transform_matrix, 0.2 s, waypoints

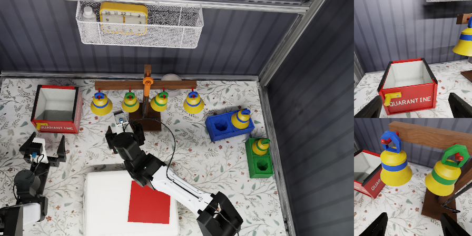R 439 44 204, 86 26 -43, 31 -95 6, 73. L 415 289 159, 99 -13 0, -13 -99 -7, 92. Camera 2 -2 1205, 42 -13 -90, -6 -99 12
right matrix: 0.397 0.310 0.864 0.439 0.185 -0.949 0.256 0.044 0.899 0.058 -0.434 0.204; gripper: 0.073
left matrix: -0.006 -0.132 0.991 0.415 -0.071 -0.989 -0.133 0.289 0.997 -0.071 -0.004 0.159; gripper: 0.092

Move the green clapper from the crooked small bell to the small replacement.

right matrix: 0.213 0.129 0.969 0.411 0.055 -0.991 0.120 -0.008 0.976 0.028 -0.218 0.196
left matrix: -0.007 -0.135 0.991 0.415 -0.072 -0.988 -0.135 0.289 0.997 -0.073 -0.003 0.159
